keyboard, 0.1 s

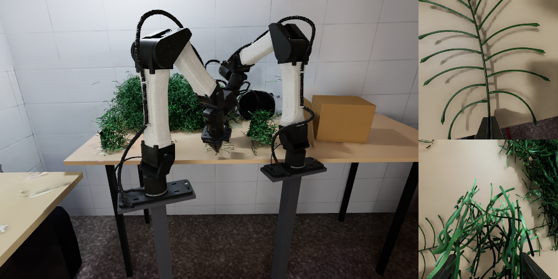R 46 295 1017, -40 91 12, 28 0 96, 61. L 30 385 838, 7 93 36, 97 2 -24, 3. Camera 471, 0 38 93, 100 1 0

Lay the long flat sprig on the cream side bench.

R> x5 L> d1 r1 x2
